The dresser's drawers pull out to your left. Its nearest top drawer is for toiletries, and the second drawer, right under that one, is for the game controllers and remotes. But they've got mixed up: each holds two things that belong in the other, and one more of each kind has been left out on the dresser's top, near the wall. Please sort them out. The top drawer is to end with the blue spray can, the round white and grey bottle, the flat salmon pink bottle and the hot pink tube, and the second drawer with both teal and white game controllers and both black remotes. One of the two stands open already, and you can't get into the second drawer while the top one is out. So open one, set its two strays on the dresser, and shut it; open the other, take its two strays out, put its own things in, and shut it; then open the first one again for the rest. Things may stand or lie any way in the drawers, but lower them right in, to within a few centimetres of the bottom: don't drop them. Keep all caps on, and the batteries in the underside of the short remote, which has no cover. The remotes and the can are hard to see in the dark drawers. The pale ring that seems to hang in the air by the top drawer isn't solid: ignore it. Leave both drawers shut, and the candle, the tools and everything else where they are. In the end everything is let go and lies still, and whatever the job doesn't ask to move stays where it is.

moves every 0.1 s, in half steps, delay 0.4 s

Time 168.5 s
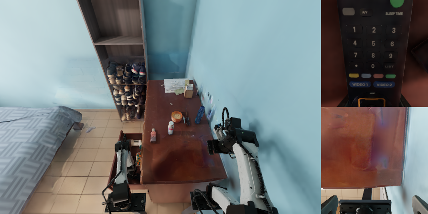C546 R582665334502597526600497504092 L437816335486599506527498596050

L501510498499500498528
L500502500500500500518
hold
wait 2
L501478510504500499500
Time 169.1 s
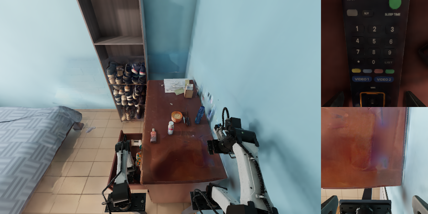C546 R582665334502597526600497504092 L437818334486599505527498596077

L503456516508500500500
L505432532513512496500
L507412558521524494500
L502384583526534490500
L497362590527542484500
L493362581523548479493
L489374570518550476493
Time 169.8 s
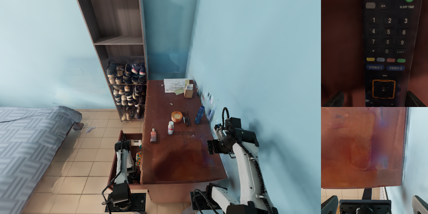C546 R582665334502597526600497504092 L438812329487599502528501596077

L482392551515554475486
L480402531514558471486
L469410515514558469486
L462414511518558468486
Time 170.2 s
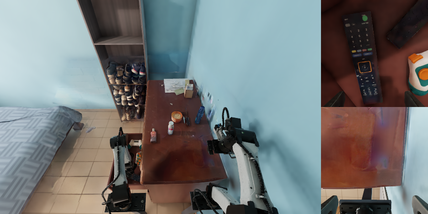C546 R582665334502597526600497504092 L436792340495599513545490589071

L457418504520560467486
L459420502521560465486
L452422506525560464486
L448420507527560463486
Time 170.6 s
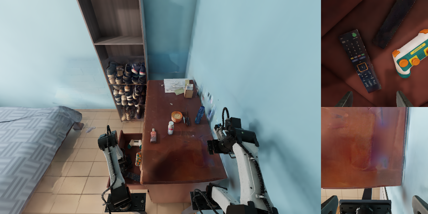C546 R582665334502597526600497504092 L429780341509598516560482578048

L448420499527560463486
L451422489526558461486
L478436490522546468488
L483448478520544467490
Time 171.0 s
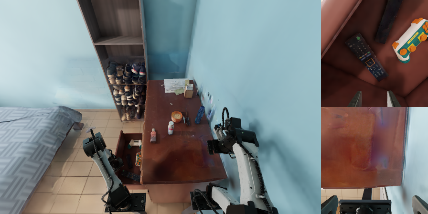C546 R582665334502597526600497504092 L418773339526595517572469562027

L489460462516544462493
L492468471515536464500
L483480457513534465500
L489488443508536464500
